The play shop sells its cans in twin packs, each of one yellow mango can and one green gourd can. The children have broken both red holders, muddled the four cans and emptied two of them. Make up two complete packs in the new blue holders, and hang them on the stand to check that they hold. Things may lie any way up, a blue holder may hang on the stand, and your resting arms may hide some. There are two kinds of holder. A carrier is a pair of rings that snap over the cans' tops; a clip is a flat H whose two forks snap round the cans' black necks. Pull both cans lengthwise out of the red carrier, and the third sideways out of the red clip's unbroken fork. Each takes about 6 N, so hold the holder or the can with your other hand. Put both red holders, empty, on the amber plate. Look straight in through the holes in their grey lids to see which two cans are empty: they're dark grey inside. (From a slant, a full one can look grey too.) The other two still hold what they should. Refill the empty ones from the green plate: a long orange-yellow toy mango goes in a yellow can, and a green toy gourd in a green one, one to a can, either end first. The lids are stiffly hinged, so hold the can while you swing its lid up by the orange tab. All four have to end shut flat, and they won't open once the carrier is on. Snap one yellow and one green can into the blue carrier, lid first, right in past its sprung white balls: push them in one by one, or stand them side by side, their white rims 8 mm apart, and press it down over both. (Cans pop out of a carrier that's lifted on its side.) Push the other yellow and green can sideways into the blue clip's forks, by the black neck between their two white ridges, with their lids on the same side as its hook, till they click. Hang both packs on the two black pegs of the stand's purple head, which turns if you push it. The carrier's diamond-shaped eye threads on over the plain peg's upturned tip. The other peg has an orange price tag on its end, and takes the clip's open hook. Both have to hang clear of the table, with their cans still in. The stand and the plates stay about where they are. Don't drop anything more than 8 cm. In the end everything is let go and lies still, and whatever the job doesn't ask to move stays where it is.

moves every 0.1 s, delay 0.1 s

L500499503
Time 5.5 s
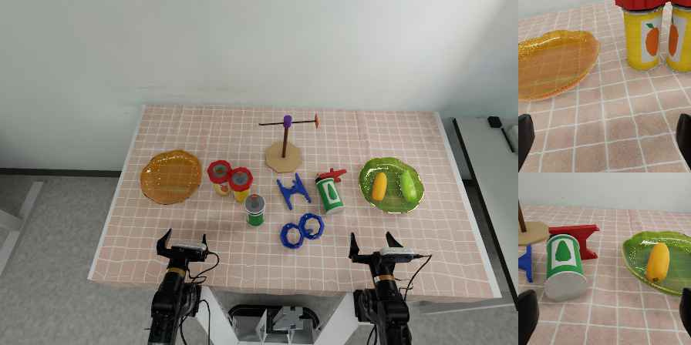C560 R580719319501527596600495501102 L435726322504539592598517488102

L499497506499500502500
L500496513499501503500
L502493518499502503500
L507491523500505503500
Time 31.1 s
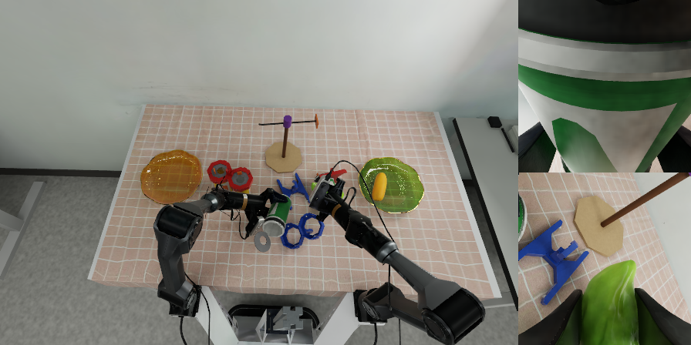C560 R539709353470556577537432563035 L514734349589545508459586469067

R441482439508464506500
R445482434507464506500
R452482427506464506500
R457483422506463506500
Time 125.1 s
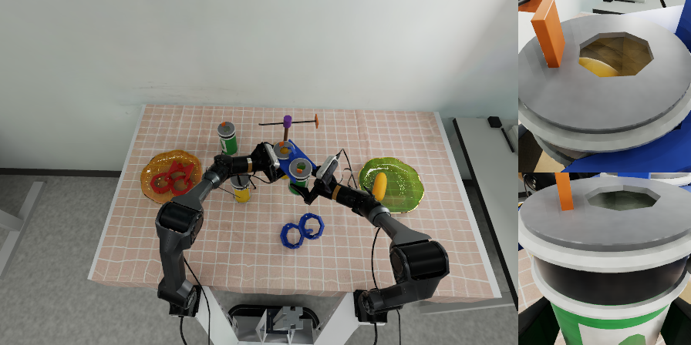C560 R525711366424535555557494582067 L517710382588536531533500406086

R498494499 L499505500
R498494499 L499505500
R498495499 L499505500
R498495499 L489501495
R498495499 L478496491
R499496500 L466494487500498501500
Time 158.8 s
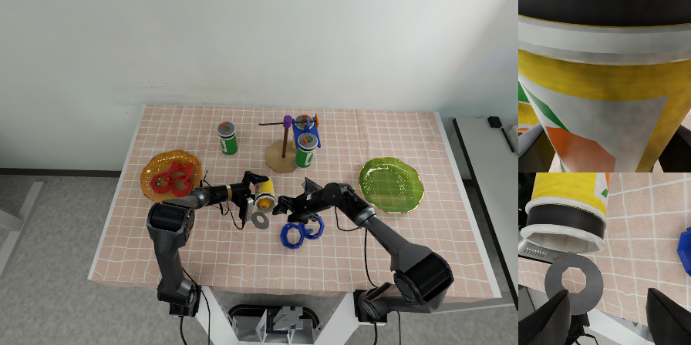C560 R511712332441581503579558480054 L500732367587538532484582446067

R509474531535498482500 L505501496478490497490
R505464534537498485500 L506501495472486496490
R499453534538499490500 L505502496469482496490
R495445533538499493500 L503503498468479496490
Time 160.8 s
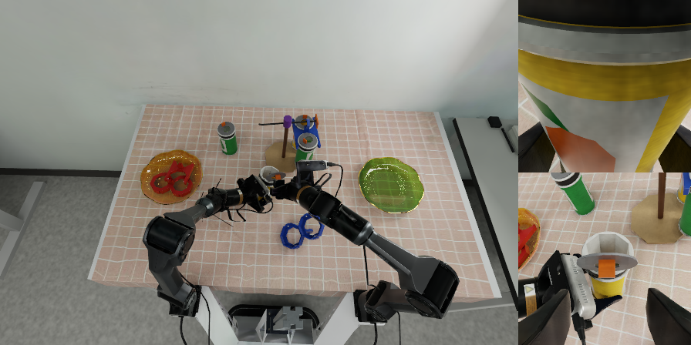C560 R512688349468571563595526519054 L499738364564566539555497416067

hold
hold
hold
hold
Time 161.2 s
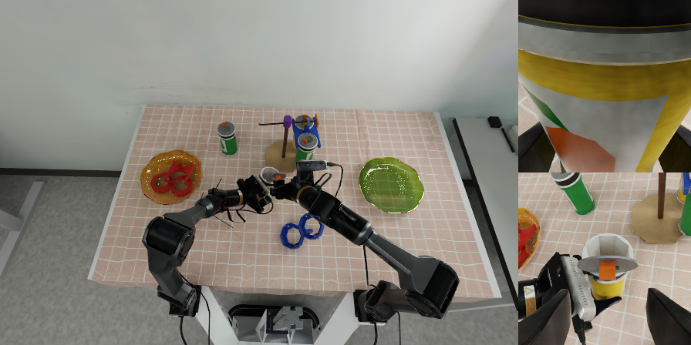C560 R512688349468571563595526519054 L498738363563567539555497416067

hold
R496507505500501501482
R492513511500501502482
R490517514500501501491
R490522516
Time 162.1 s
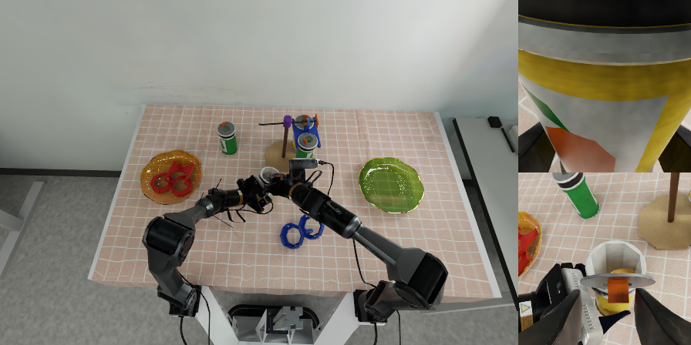C560 R507694355467570563594528519037 L498738363563567539555497416067

R502507504
R502506504
R503506504
R503506503
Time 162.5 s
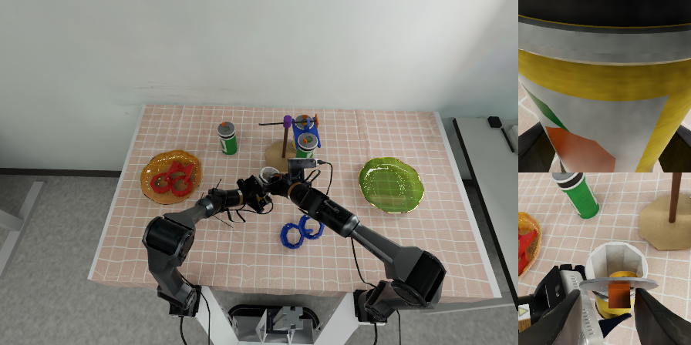C560 R507695356467570563594528519037 L498738363563567539555497416067

R502505502
R501504501
R500502501
hold
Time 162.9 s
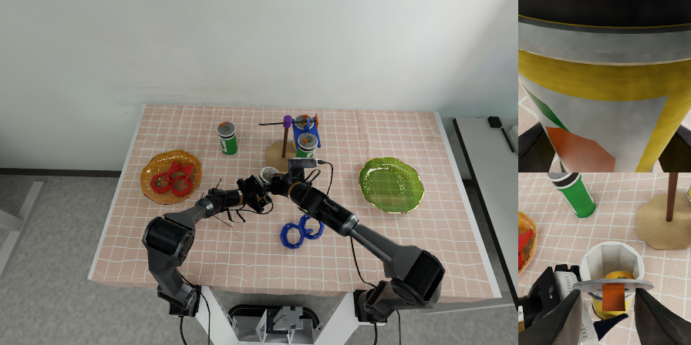C560 R508696356467570563594527518037 L498738363563567539555497416067

hold
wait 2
R500500500500500500495
R500500500500500501495
R500500500500500500492
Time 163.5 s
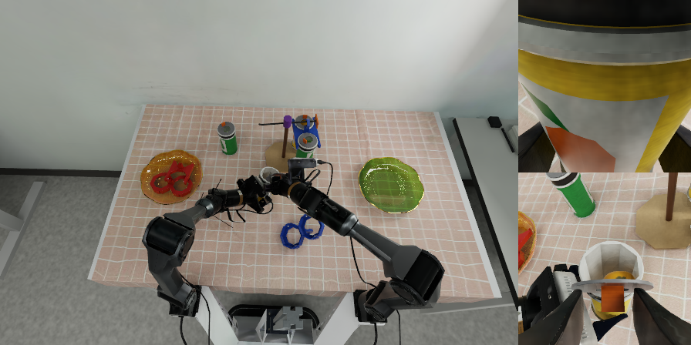C560 R508697357468571563595527518034 L498738363563567539555497416067

R500500500500500500492
R500500499500500500492
R500500499500500500492
R500500499499500500492
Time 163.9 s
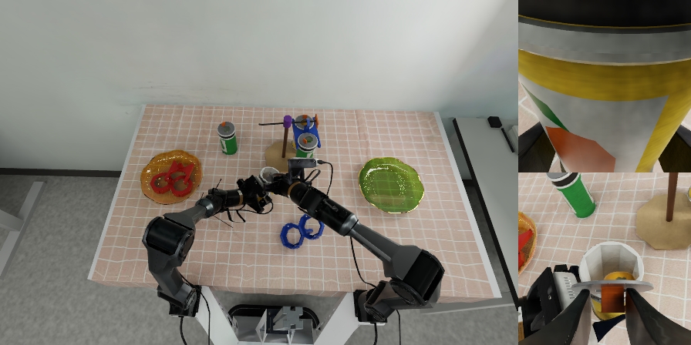C560 R508697357468570563594527518024 L498738363563567539555497416067

R500500499499500500492
R499500499500500500492
R499499499500500500494
R499499499500500501495
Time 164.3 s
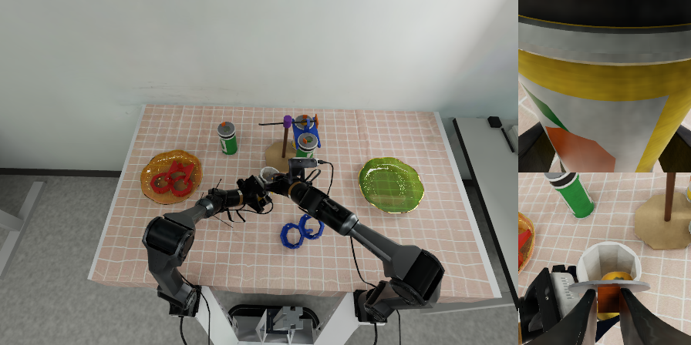C560 R508697357468571563595527518016 L498738363563567539555497416067

R500499500500500500495
R499499500500500500506
hold
hold
hold
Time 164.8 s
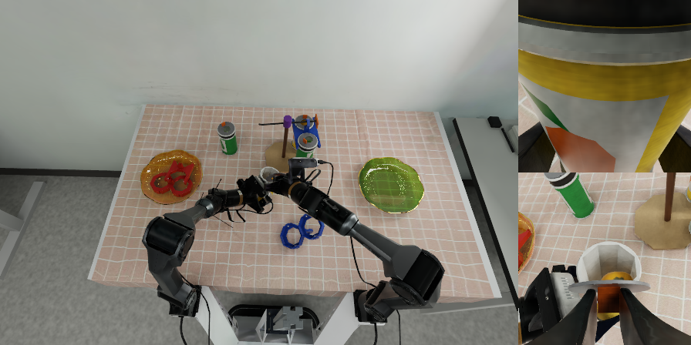C560 R508697357468571563595527518016 L498738363563567539555497416067

R499498507498500500509
R497496515497499500500
R495498521495498500500
R494499525495499500500
R494503528495499500500 L504500497
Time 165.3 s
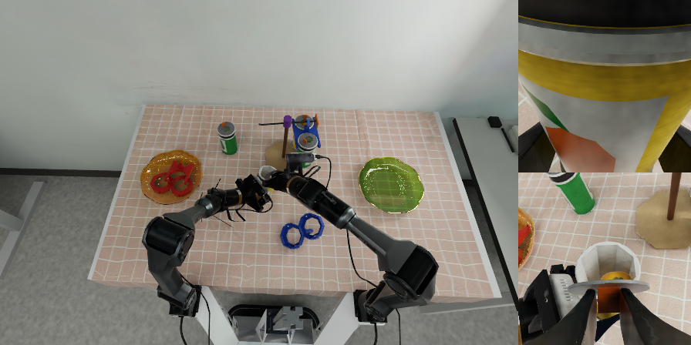C560 R507697360468574559595526519016 L497739364562567541558496419067

R493506529496500501500 L506499496501504500490
R492512526496500500500 L506499496501504500490
R492517522495499500500 L506499496501503500490
R492522517494499499500 L504499498
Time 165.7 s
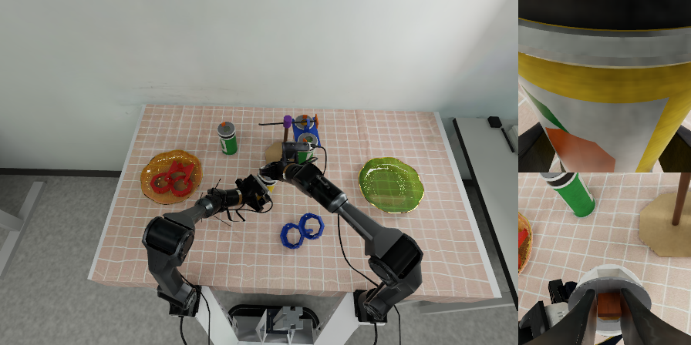C560 R505698368468577555595527518016 L497739364562567540557497418067

R491524513494498499500
R491525508494498499500
R491528505495497499500 L502498500
R493521503496498499500 L502498500
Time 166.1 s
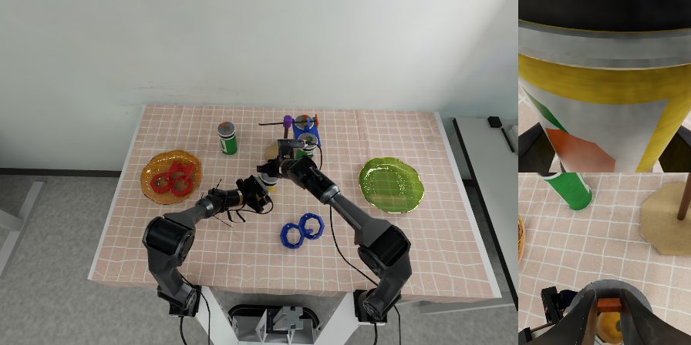C560 R503705372468581549595527518016 L498739363562568540556498417067

R495514501 L501498501
R496507501 L500498501
R497505501 L500498501
R497504501 L500498501
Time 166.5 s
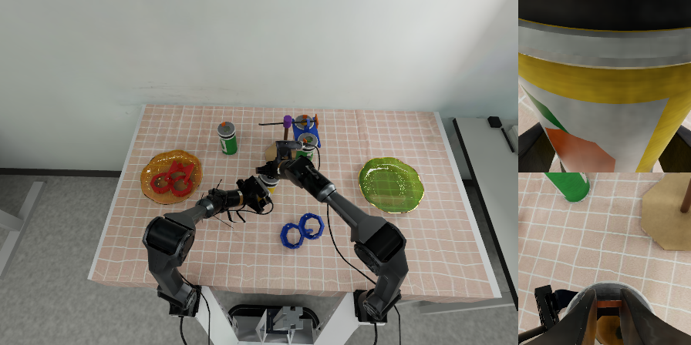C560 R502708372468582547595526518016 L498739363562568539555498417067

R497504501 L500498501
R497503501
R497502501 L500499501
R498502501 L499499501
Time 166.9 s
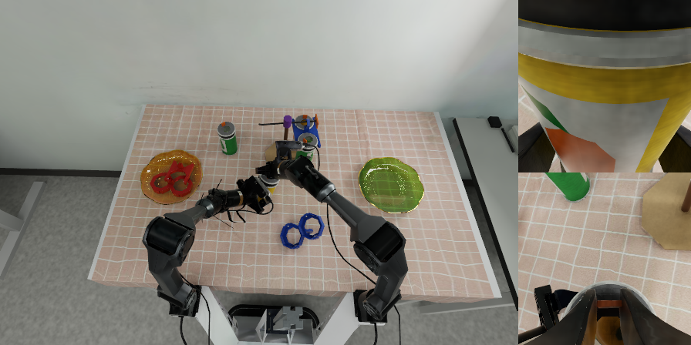C560 R502709372468583547595526518016 L498739363562568539555498417067

R499502501 L500499501
R499502501
R499502500
R500502500
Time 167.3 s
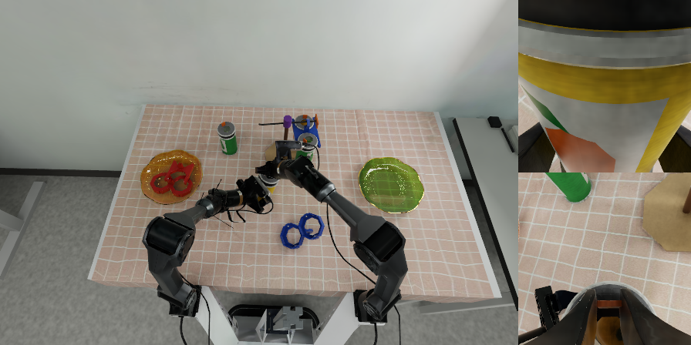C560 R502709373468582547595527518016 L498739363562567540556497417067

hold
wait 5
R500501499500500500518
R500501499500500500518
R502502498499500499509
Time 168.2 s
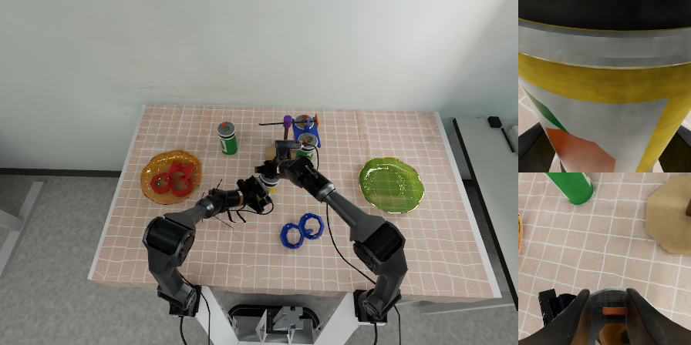C560 R501708373467581548594528519024 L498739363563567539555498417067

R504503497 L496500503
R504503497 L496500504
R504503497 L496500503
R504503497 L496500503
R503503498 L496500503
R507491492 L496500503
R512479486 L497500503
R522480481494507501500 L498500503
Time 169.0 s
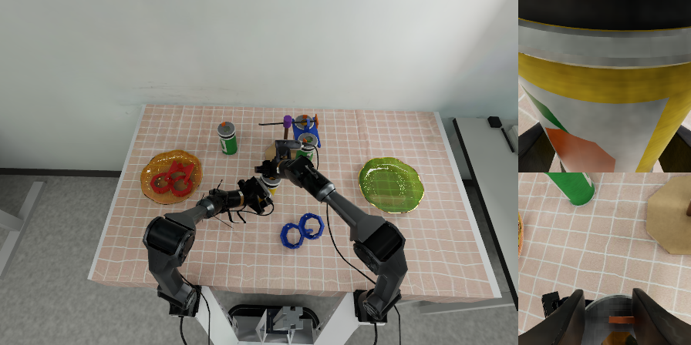C560 R501708372467582547594527518033 L499739362563567538553498415067

R528481479491512505500 L498500502
R531491480487520508500 L497501502
R534500482484526510500 L497503501
R535506481483529510500 L495502505500496498490
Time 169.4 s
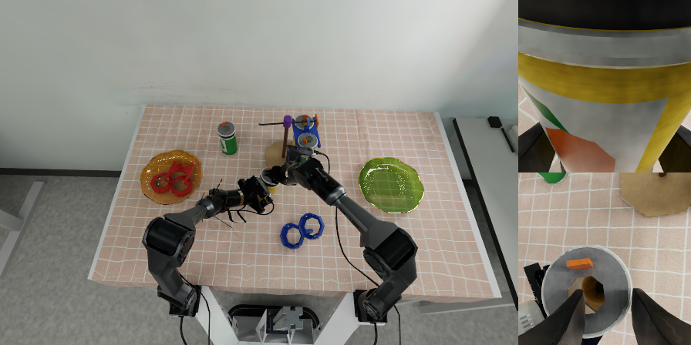C560 R510708364472588538595531500033 L499738363564567539553498416067

R536509479482530509500 L493500509500492496490
R536512475481530507500 L486500517502487494490
R534511475481531507500 L480502520503484494490
R530505476484532508500 L473505522504481495490
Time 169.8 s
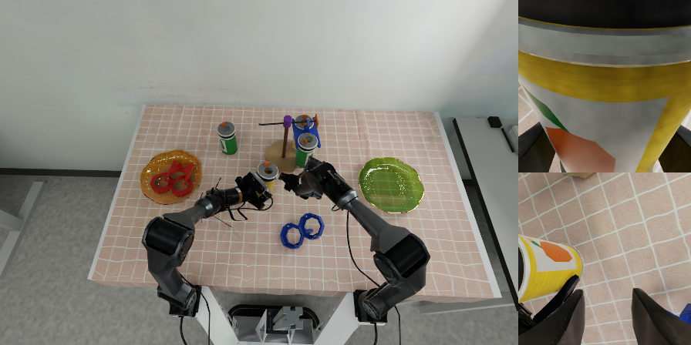C560 R522716354477594524586531460033 L497735368563562547562496422067

R529503476485532508500 L470507522504479496490
R527503474485532507500 L468508524505478497490
R526503473485532506500 L467508525505478498490
R524502472486532505500 L465509526505478499490
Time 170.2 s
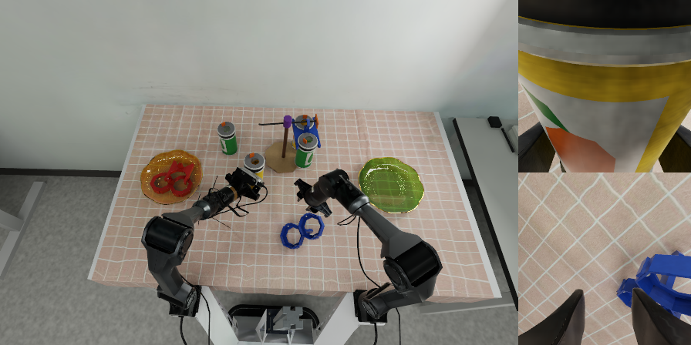C560 R532721344478597511564523426033 L488734377552554566580496440067

R523502473486531504500 L464509526506477500490
R517500479489525503500 L461510526506476501490
R513498484492520503500 L459510526505475502490
R506494494498512502500 L459508528505474503490
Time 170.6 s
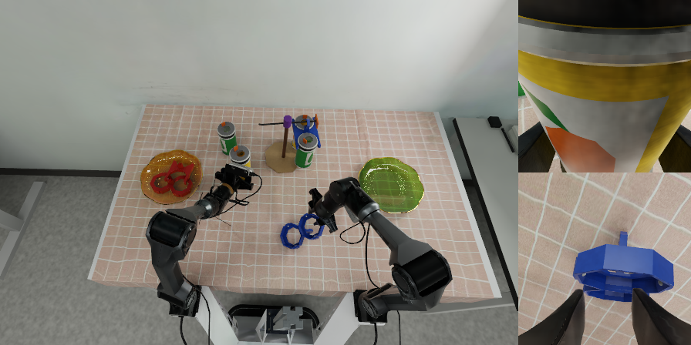C560 R539725333478598499536507407033 L476735387532548581594496465067

R503492501502507502500 L459505530506474503490
R500490505504503502500 L460503531507472502490
R500491506504501502500 L461502530506471501490
R500491506505501502500 L462507524504470502490
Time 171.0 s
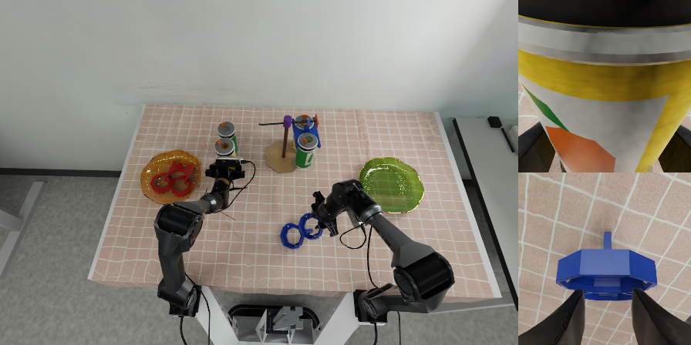C560 R540725331478598496530503405033 L462736398504543590600497498067

R500491506505501502500 L462511518501470502490
R499492506504501502500 L469519510499474503490
R499495505503501501500 L476524505497478503490
R499497504 L490528505497488504490
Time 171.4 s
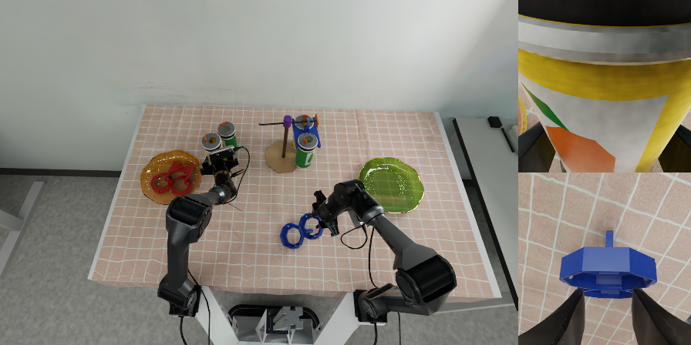C560 R540724331477597498529505404033 L450738405476541588596495529067

R499497504 L501529508497496504490
R499498503 L505521506498501504490
R499499502 L506512503499502504490
L506505501500502504490
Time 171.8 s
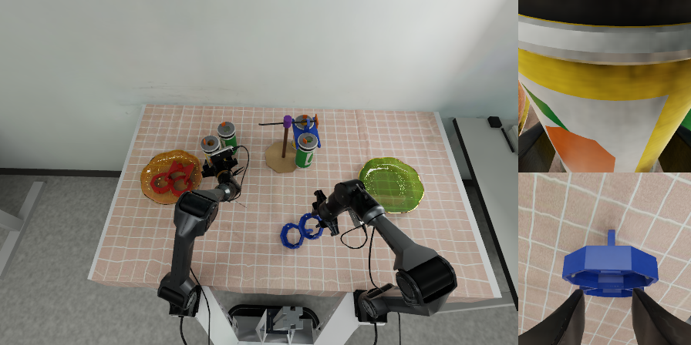C560 R540723331477597499528506404033 L447746407465543583591496541067

L506503500500502503490
L505503500500502503490
L504504499499502503490
L503503500499502503490
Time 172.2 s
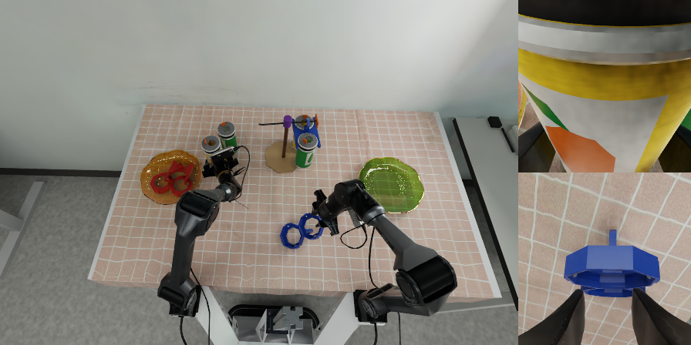C560 R540723332477597500528506404033 L448746408465543583591496541067

L503502500500502503490
L502501500
hold
hold
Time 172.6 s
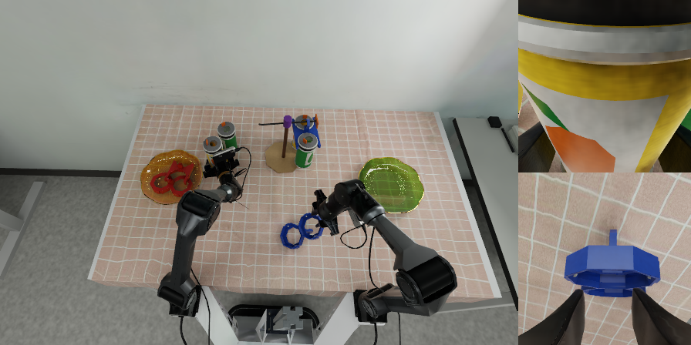C560 R540723332477597500528506404033 L449747408465542584592498539067

hold
hold
L499501499
L499502499
L499501499
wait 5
R500500500500500500540 L500503502499500500490
R500500500500500500540 L501505505
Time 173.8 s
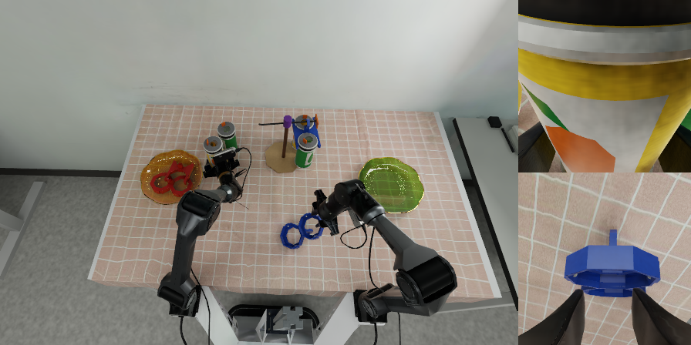C560 R540723332477597500528506404040 L449747408465542584592499539067

R500500500500500500540 L502507507498499500490
R500500500500500500535 L503506510
R498511499497499499522 L503505508
R495523499495499498508 L503505506
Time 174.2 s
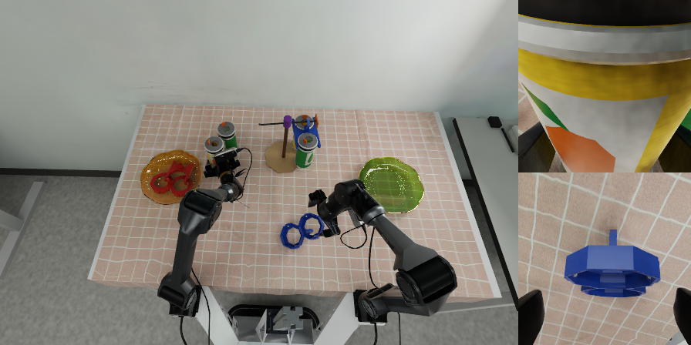C560 R540723332477597500528506404097 L449749409464542583592502539067

R493531498494499498500 L503503504
R493535496494499498500 L503501504
R494535494496499498500 L502500503
R493533494497499499500 L502500503
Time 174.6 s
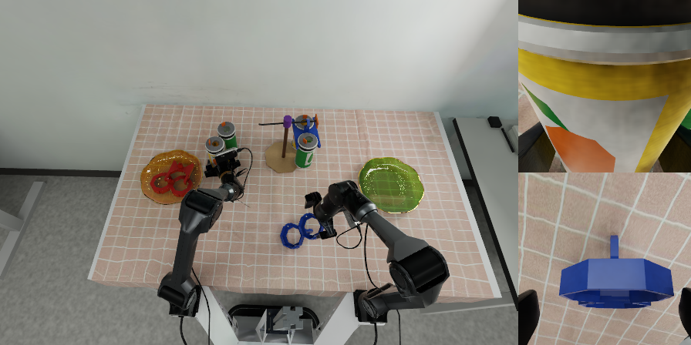C560 R539730333478598497528503404101 L449750409464543583592502539067

R495523495 L502500502
R498514496 L502500502
R499508496 L502500502
R500506495 L502500502
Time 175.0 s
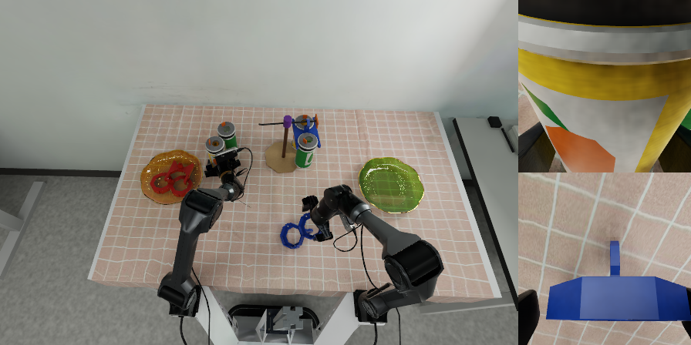C560 R537736332479598496529502404101 L449750410464543583592501539067

R500506495
R500506495
R500505496
R500504497
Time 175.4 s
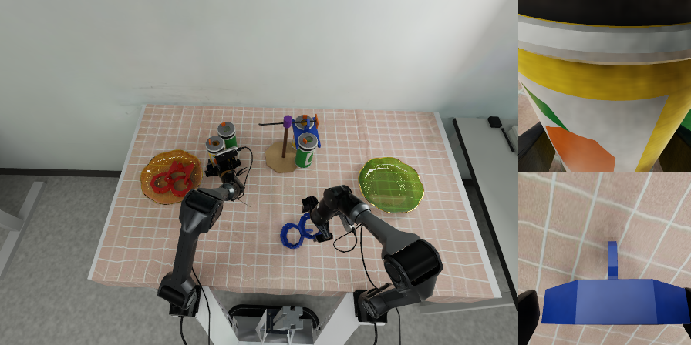C560 R537737332479598495529501404101 L450751410464543583592500539067

R500502498
hold
hold
hold
R500500500500500500460 L500500500500501500514
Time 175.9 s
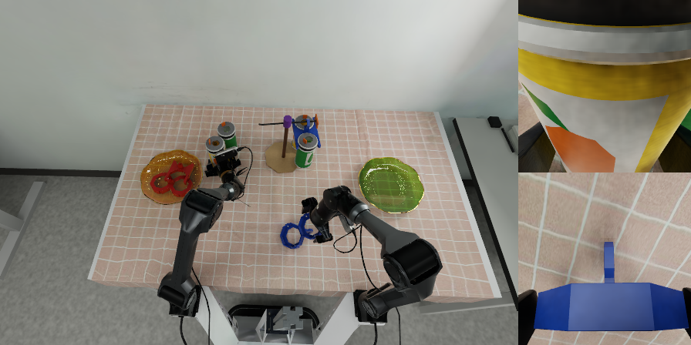C560 R537738331479598494529500404101 L450751410464543583592500539067

R500500500500500500460 L500500500500501500514
R500500500500500500460 L500500500500501500512
R500500500500500500460
R500500500500500500460
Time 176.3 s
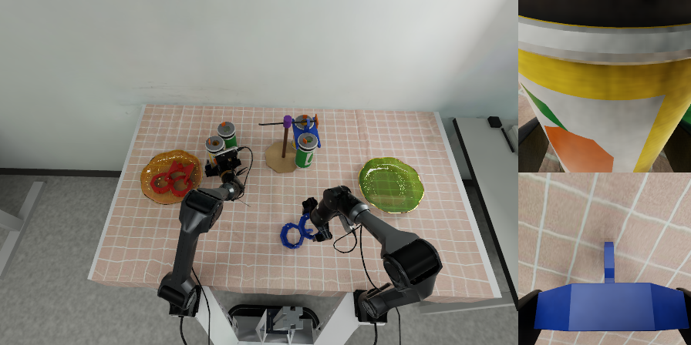C560 R537738331479598494529500404092 L450750410465543583592500539079

hold
hold
L499501498
L500501498
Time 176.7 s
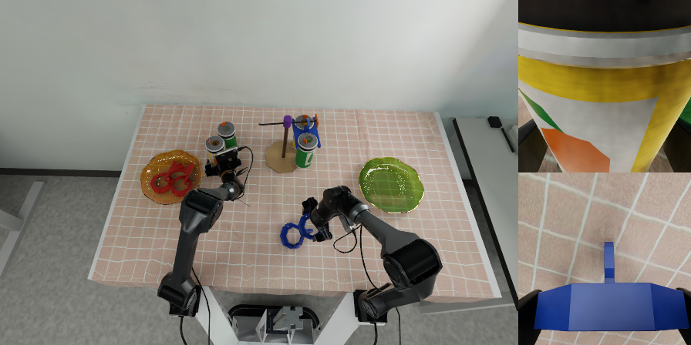C560 R537738331479598494529500404092 L450750410465543583592500539080

L500501498
L500502498
L499502499
hold
hold
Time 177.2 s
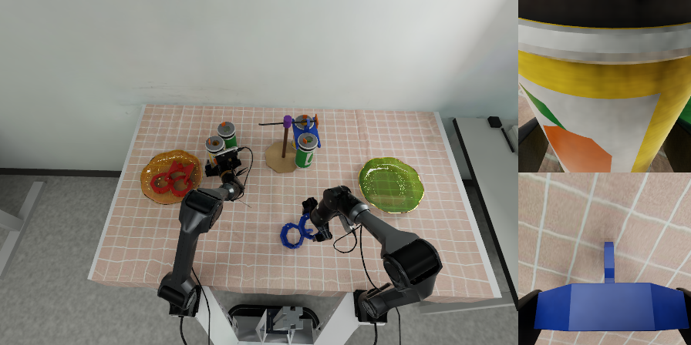C560 R537738331479598494529500404092 L450750410465543583592500538080

hold
R500485500
R500470500
R492464511507493502490 L505495488
R485464521514487504490 L510489477
R479475531521480505490 L515483469499501496500
R475483537526476505490 L519480466498502493500
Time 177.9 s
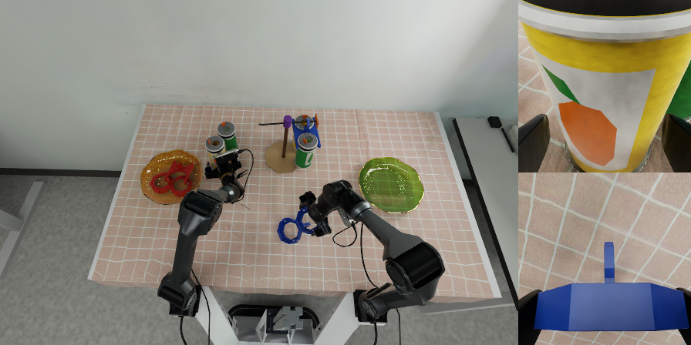C560 R534730335477597499537508407092 L451749406466544583593500537080

R470485541529474505490 L515482473493507485500
R468485542530474505490 L513487480489512479500
R466485538530474505490 L517490482486516475500
R465486534529474505490 L521489482485518474500
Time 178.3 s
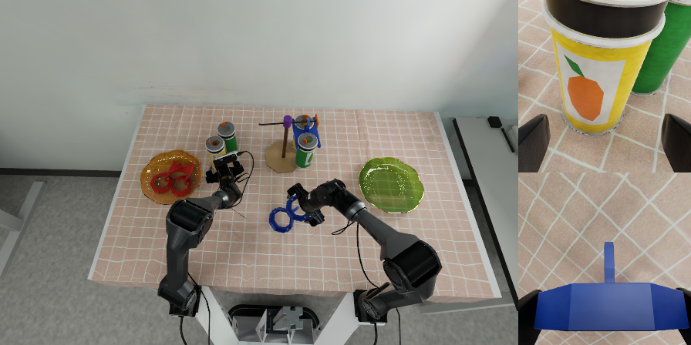C560 R526727344471594516558530424092 L456742397479553582594490531080

R464487528530474504490 L529487479483519474500
R464488523530474504490 L534486478481519475500
R466489518530475503490 L537484480483516477500
R477491513521483502490 L528484485485509484500
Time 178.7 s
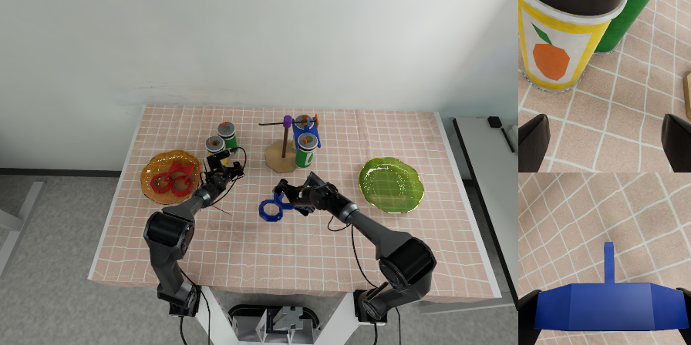C560 R514725354459584535576553462092 L466738389517571568592463516080

R479491512522484501490 L529478485482506485500
R479490513525484500490 L533470480477504484500
R477489515531482499490 L540461474473502482500
R476487516534483496490 L535456468472499485500
